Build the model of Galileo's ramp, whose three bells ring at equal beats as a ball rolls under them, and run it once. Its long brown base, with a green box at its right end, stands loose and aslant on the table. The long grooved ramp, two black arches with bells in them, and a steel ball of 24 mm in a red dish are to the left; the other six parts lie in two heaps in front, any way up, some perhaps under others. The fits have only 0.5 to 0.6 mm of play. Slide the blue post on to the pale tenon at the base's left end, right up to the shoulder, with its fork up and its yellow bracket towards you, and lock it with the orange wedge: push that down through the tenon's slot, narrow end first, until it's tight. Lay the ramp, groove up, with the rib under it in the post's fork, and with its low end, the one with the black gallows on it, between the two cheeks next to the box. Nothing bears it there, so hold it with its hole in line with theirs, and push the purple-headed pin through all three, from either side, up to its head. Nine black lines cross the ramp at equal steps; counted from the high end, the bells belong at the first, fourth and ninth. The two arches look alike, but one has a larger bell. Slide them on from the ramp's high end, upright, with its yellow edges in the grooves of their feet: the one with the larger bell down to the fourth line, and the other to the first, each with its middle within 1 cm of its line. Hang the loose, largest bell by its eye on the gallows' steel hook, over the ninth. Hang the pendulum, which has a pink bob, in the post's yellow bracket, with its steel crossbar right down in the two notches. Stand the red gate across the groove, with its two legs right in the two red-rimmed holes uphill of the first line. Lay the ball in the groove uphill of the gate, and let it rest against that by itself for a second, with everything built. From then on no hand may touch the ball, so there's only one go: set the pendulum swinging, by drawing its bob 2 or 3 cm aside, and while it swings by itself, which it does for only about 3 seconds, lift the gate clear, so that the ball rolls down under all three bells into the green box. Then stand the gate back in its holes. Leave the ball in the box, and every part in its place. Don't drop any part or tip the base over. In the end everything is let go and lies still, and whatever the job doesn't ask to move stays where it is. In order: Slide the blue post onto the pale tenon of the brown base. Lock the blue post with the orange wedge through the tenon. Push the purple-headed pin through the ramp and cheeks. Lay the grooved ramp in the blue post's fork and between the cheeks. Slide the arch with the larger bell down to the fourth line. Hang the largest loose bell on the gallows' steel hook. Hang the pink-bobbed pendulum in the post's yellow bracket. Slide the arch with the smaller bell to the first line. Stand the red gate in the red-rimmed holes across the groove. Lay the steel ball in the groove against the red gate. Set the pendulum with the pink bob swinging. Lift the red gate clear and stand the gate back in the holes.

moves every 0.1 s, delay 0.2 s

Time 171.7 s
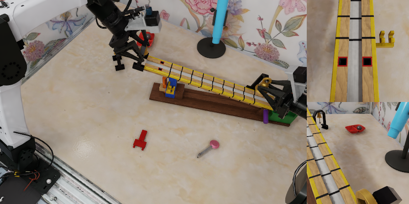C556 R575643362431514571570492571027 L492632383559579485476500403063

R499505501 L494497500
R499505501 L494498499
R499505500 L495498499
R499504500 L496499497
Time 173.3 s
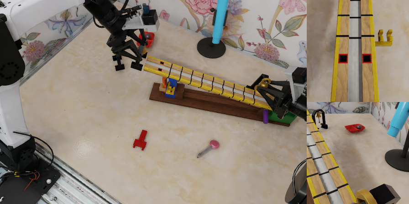C556 R575644363431514571570493571027 L491631382560579485476499403063

R500500499500500500524 L503499499
R500500499500500500521 L504499499
L504499499
L504499500
L505499500
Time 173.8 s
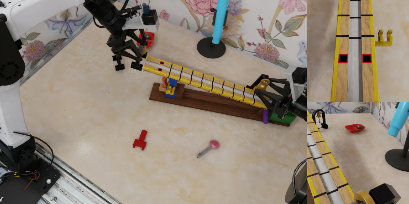C556 R575644363431514571570493571049 L491631382560579485476499403063

L506500500
L506500500
L507500500
L507500501
L507500501
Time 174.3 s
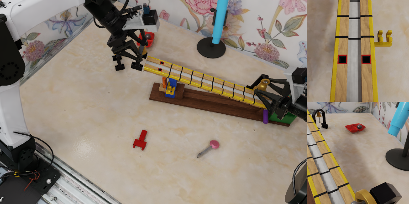C556 R575644363431514571570494571049 L491631382560579484476499403063

L507500501
L508500501
L508501501
L507501502
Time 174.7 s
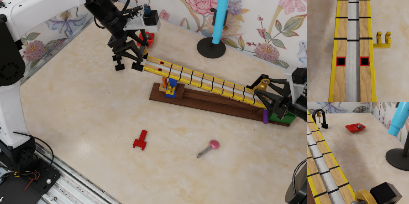C556 R575644363431514571570494571049 L492631382560579484476499403063

L507501502
L507501502
L507501502
L507501502
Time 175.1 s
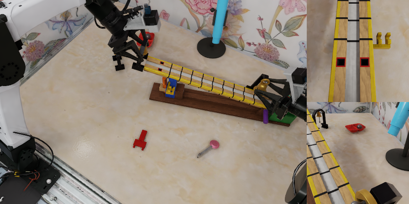C556 R575644363431514571570493571049 L492631382560579484476498403063

L506501502
L506500502
L505500502
L505499502
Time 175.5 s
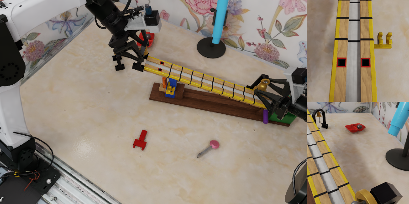C556 R575644363431514571570493571049 L492631382559579485477499403063

L504499502
L504499501
L503498500
L502498500
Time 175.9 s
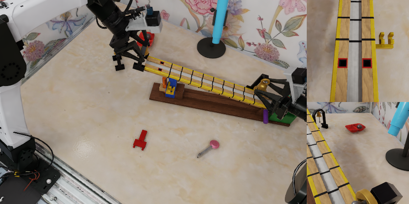C556 R575644363431514571570493571049 L493631382559580486477499403063

L499498501
L499498501
L499498501
L498498501
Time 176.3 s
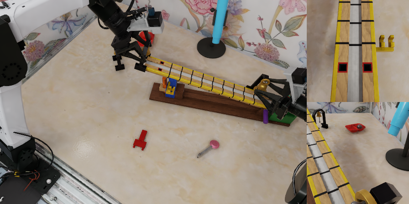C556 R575644363431514571570493571049 L494631382559579485476500403063

L498499501
hold
hold
R504501490496500504500 L501500500
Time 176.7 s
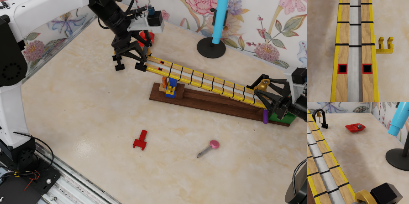C556 R575644363431514571570493571049 L494631382560579485476500403063

R508502480492499507500 L502501500
R518494482498500500500 L503502499
R531482488507503492500 L504503499501501500490
R525477482506509490500 L503503500
R511481473501514493500 L503503500
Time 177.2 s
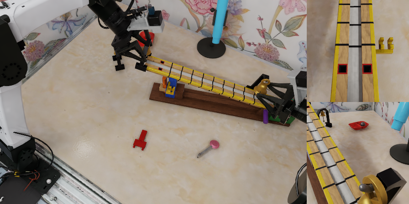C556 R580643359431515571571493570049 L494631382560579485476500403063

R492486467494518498500 L503503500
R486484472493521499500 L503503500
R493486486495518499500 L503503500
R496493488494521500490 L503503500
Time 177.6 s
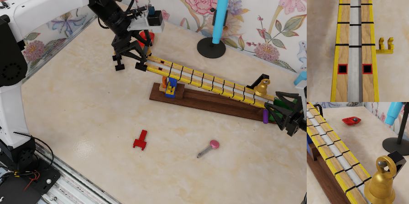C556 R578642348439519577578495563049 L494631382560579485476500403063

R493500486491523502490 L502503500
R485506478488526504494 L501503499
R485501479489528502500 L500503499
R489499481489530501500 L500503499
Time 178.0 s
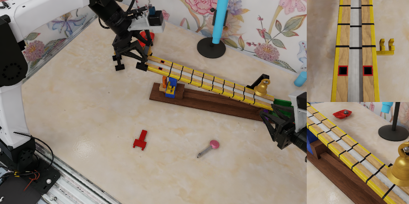C556 R571643338455527585589505546040 L495631382560578485475501403063

R491502481489531501500 L499503499
R493506481488532501500 L499503499
R494509481488533501500 L498503499
R495511481488534501492 L498503499
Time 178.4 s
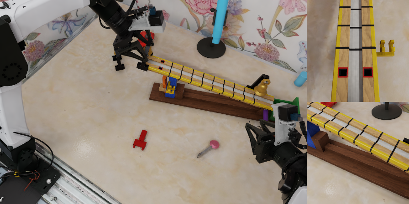C556 R561644329475538589597510523040 L495631382560578486475501403063

R495514479487535502492 L498502500
R495516479486536502500
R495517478486537502500
R494519479486537502500
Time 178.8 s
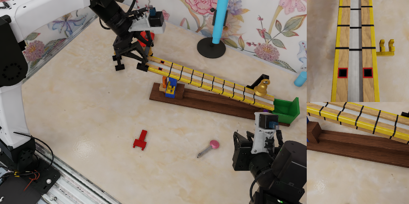C556 R554646324494546588599510502033 L495631382560578485475501403063

R494521478486538501500
R495522479485538500500
R497520480486538500500
R499515486488537499500
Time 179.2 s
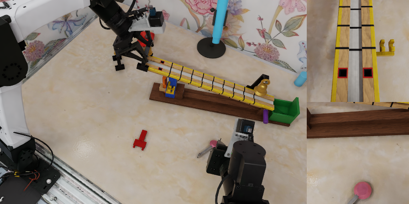C556 R543652319512559580597510478033 L495631382560578485475501403063

R499511490490536498500
R497511493491535498500
R496510494491534498500
R502505495495527497500
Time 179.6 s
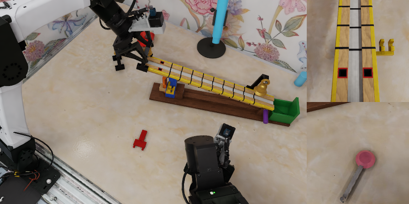C556 R535660315531572561587505450033 L495631382560579485475500403063

R504503497497524497500
R504502499499522496500
R500502504499519496500
R499501505500516496500
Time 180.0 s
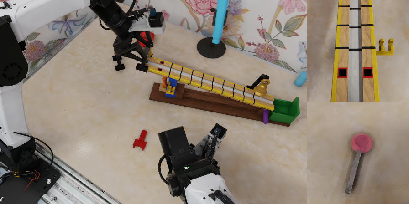C556 R532664315541578548574502433033 L495632381560579485475500403063

R502499503500514496500
R504497504501512495500
R503497505501510495500
R503497506501508494500
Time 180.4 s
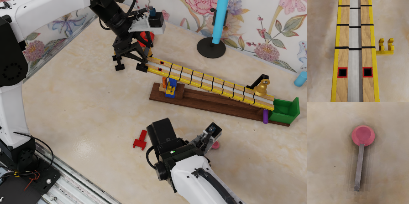C556 R529666316544580541567501425033 L495632381560579485475500403063

R502497506501508494500
R504496505502507494500
R506495504502505494500
R508495502502504493500
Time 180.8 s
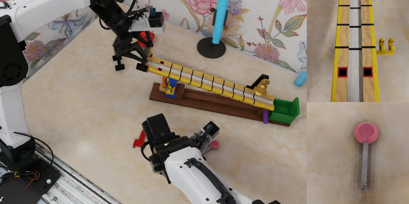C556 R527667318546580539563502422033 L495631382560579485475500403063

R508495502501504493500
R508495502501503493500
R508494503501503493500
R507495502501502494500
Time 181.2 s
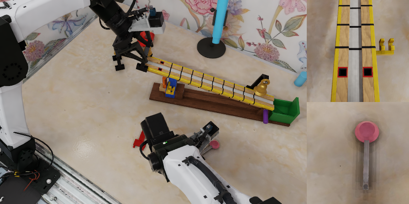C556 R527667318546580538561502421033 L495631382560579485475500403063

R505496502501502495500
R503497501501501497500
R502499500
hold
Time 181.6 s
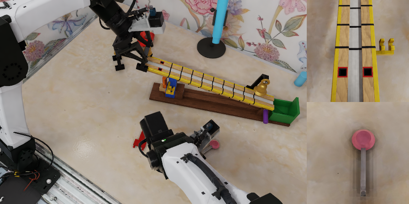C556 R529666318551578538560500420033 L495631382560579485475500403063

hold
hold
hold
R503495507498499506500 L501500500500500500524
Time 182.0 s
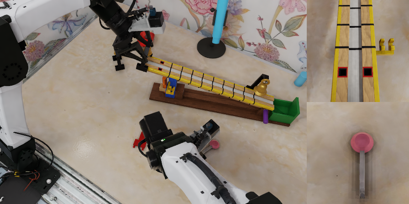C556 R529665318552577538560499420033 L495631382560579485475500403063

R505489514496499511500 L501500500500500500524
R513498521495499513500 L500500500500500500521
R518508521495498513500 L498505497
R514518513493497510500 L497506496497500502500
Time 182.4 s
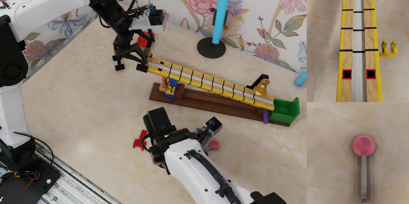C556 R531663321549579537559501419033 L496630382561578486475503403085

R508525510494496508500 L497506496497500502500
R503523510496495506500 L497506496498500502500
R502519511499496505500 L497506496498500502500
R502515509500497505500 L497506497
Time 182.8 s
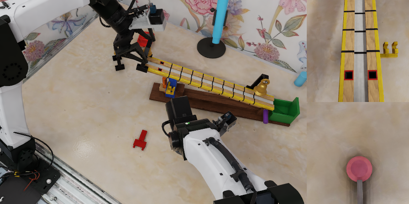C556 R537668324544584531557500418033 L496630383561578487475503403085

R502515506499498504500 L498504498
R501515503499498504500 L499502499
R502517501498498503500
R502516501498498503500
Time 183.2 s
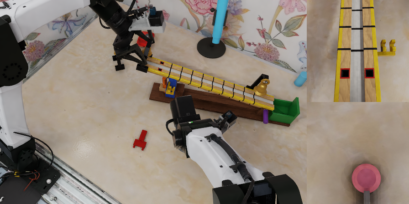C556 R539671327542585532558501418033 L495631382560579486475501403085

R502514501498498503500
R502514500498499503500
R502514499498499503500
R501513499498499503500
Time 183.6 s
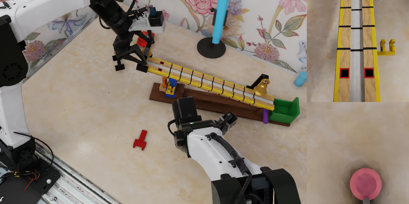C556 R540673327542585531558501418033 L495631382560579485475501403085

R500511498498498503500
R499509499498498503500
R499508499499498503500
R499508499499499503500
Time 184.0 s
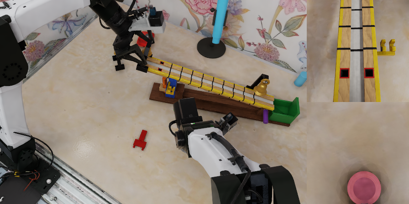C556 R540674327542585530558500418033 L495631382560579485475501403085

R499508499499499503500
R499506499499499502500
R499505499
R499502500
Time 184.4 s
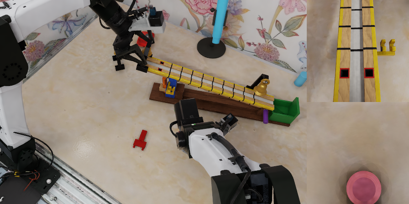C556 R540676327541586530558501419033 L495631382560579485475501403085

hold
hold
hold
hold
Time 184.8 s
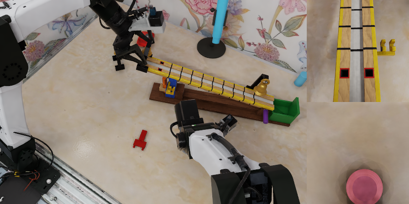C556 R540677327540587530559501419033 L495631382560579485475501403085

R500500500500500500468 L488501504
R500500500500500500468 L478501508501500500500
R500500500500500500488 L479500508
R500500500500500500495 L479500509503500499500
R500500500500500500495 L484500506504501499500
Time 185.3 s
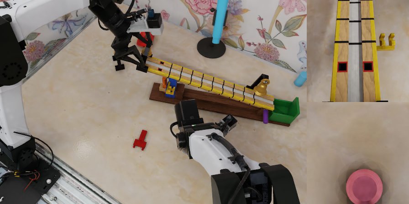C556 R540677327540587530559501419006 L491634383558580485476499403085

R500500500500500500495 L486501504504501499500
L489495505505501498500
L491493505505500498467
L494493504505500498467
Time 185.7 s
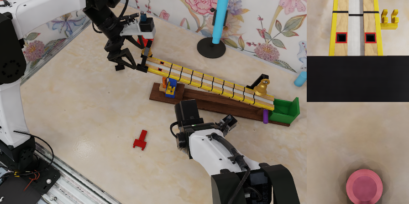C556 R540677327540587530559501419006 L487639384556581483476496403085

L495494503505500498483
L495495503505500499500
L494495503505500499500
L494494504504500499500
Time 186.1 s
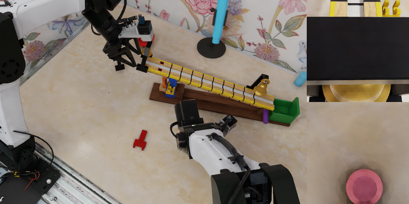C556 R540677327540587530559501419006 L486641384555582483476496403053

L495493504504500498500
L496490504505500498500
L497490504504500498500
L497489504505500498500
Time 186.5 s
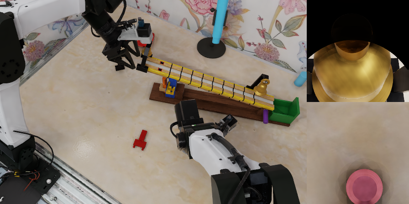C556 R540677327540587530559501419006 L485643384554582483476496403053

L498488504505500497500
L498488504504500497500
L498489503504500498500
L499492502503500498500
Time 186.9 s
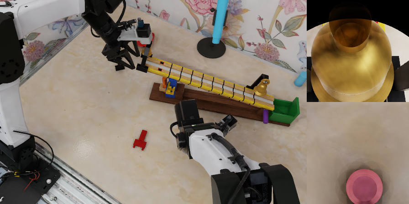C556 R540677327540587530559501419006 L485642384555582484476497403053

L500496501
hold
hold
hold
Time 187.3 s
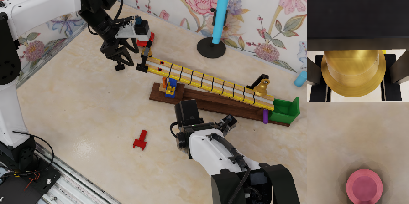C556 R540677327540587530559501419006 L484639385556581486475501403053

hold
hold
hold
hold
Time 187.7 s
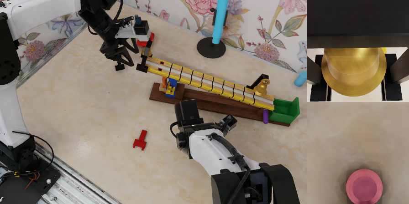C556 R540677327540587530559501419006 L484640385556582486475500403053

hold
R502489495497502499495 L504500499
R503478489495503498495 L508501498
R502476490496511498495 L510501497
R502476493498518498495 L511501497
R501478499503524499495 L512502496498499501500
R501485501504527498495 L513503496
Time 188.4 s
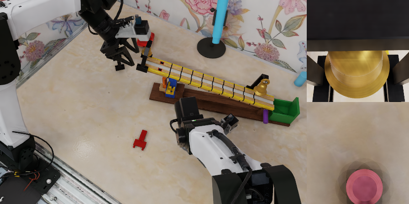C556 R540673325541588524553498415006 L485640385557581487475501403053

R500495500503523498495 L512504496498499502500
R500500501503518498495 L512504497498499502500
R501505499502512498495 L512502498498499502506
R501507499502508497495 L513499499498498501506
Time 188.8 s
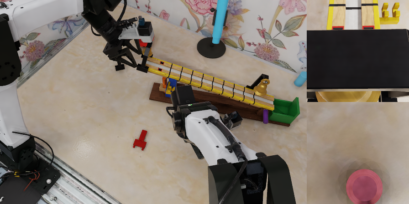C556 R540672328544588517534502406006 L487640383556581486475500403053

R502509498501504496495 L514496500
R502511497500503496495 L515495501
R502507497500502496495 L516496501
R502503497500501496495 L517499501499499501500
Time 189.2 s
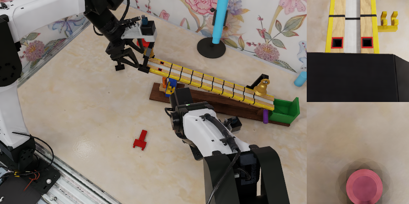C556 R540675327545588515529501404006 L490637383557581487476501403058

R501500497500501497495 L517505499498499502500
R501500496500501497495 L519508498498499502500
R501500496500501497495 L521509498498498502500
R501500496500501497495 L521508498498498502500
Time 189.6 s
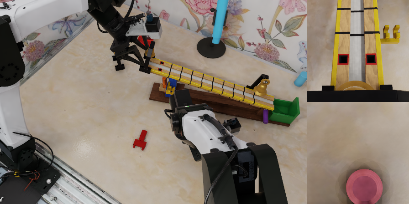C556 R540676327546588514528501404006 L493636382558581487476502403058

R500499497 L522507499
R500499497 L522507501
R501499498 L523507501
R501499498 L523508501
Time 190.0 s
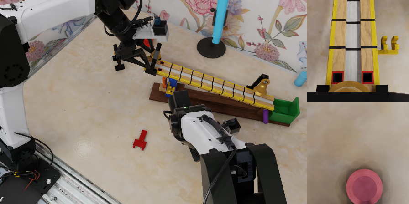C556 R540676327547587515527502404006 L497637381557581486476500403058

R501499498 L524507501
R501499498 L523507500
L523507500
L522507500
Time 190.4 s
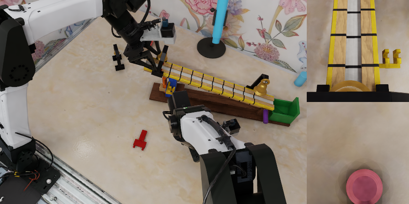C556 R540677327548587515527502404006 L502638379557581486476500403058

L519507502
L517507502
L517506502
L516506502
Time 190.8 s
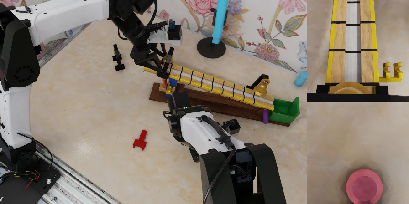C556 R540677327548586515527501404006 L506639378556581486476500403058

L517506501500500500500
L516507500
L514507501
L513506501
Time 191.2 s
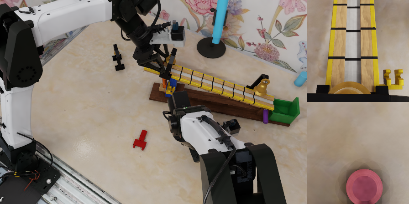C556 R540677326548586515527501404006 L508639378556581485476499403058

L511506502
L510505502
L510505502
L510505502
L508505502
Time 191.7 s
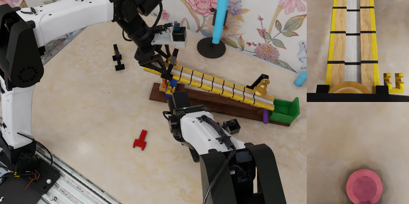C556 R540677326548586515527501404006 L509639378556581485476500403058

L505504502
L502502502
L501500502
L501499502
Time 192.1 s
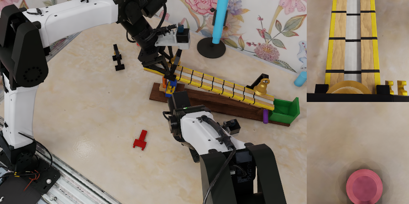C556 R540676326548586514527501404006 L511641378556581485476499403059

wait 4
R499500501500500500524 L502500501500500500500
R499499501500500500524 L504501501499500500500
R499499501500500500518 L507501501
R499499503 L508502502
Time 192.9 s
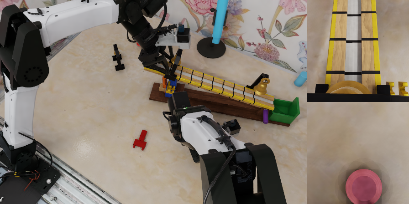C556 R541677326548586513527500404028 L512641378556582485476499403059

R499499504 L510502502
R499499504 L512502501
R499499504 L516503500
R499499504 L519503500
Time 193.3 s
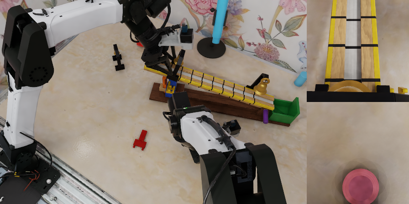C556 R541677325548587513527499404029 L513641377555582484476496403059

R499499504 L521504499
R499499504 L521504499
R499500503 L519504500
R500500502 L516503500
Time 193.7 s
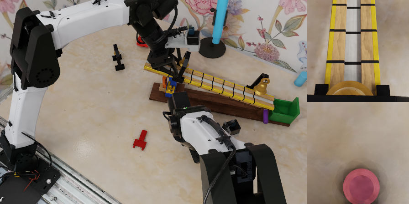C556 R541676326548586513527500404029 L519643376555582484476497403059

L515503500
L514503501
L514503500
L514503500500499500500
